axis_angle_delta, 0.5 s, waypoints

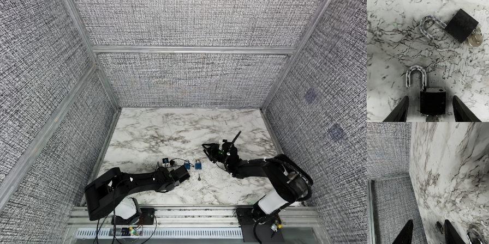R 336 -65 91, 66 64 -40, -30 -26 -92, 38. L 176 147 19, 40 10 -91, 21 -98 -2, 57. Camera -119 68 887, 64 -1 -77, 0 -100 1

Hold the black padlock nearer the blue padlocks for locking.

right rotation: 0.36 -0.93 0.01 0.2; gripper: 3.8
left position: 0.2 -0.1 -0.4; rotation: 0.06 -0.33 -0.94 0.5; gripper: 0.0
